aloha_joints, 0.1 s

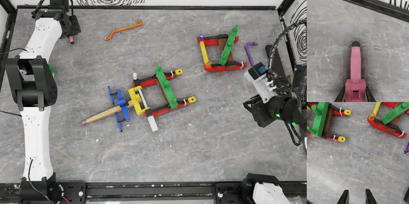R joints -7 58 60 -66 -19 -33, 235 -276 214, 45 28 -85, 51 -86 -1, 22. L joints -1 154 135 -42 -9 -17, 625 324 16, 48 16 -86, 32 -95 1, 23. Camera -7 5 853, 36 -2 -93, -1 -100 2
[-0.016, 2.685, 2.356, -0.736, -0.164, -0.292, 0.25, -0.123, 1.021, 1.053, -1.149, -0.334, -0.576, 0.24]

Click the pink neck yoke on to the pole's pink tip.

[-0.016, 2.683, 2.354, -0.748, -0.163, -0.292, 0.16, -0.123, 1.021, 1.053, -1.149, -0.334, -0.576, 0.25]
